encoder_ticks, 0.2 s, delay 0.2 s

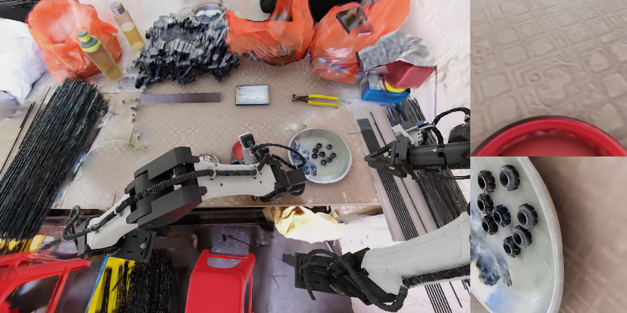R joints -36 113 77 -72 -39 -27, 297 -389 73, 17 65 -74, -20 -71 -67, 27. L joints -66 144 104 -60 -64 -101, 316 -31 16, 79 44 -42, 48 -88 0, 77. Camera 42 -73 593, 40 11 -91, 13 -99 -6
1637,3328,2919,1224,1605,1741,27,1299,3689,3232,1364,1315,896,77

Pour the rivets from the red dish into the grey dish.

1640,3325,2916,1235,1605,1745,27,1298,3689,3239,1349,1314,892,94
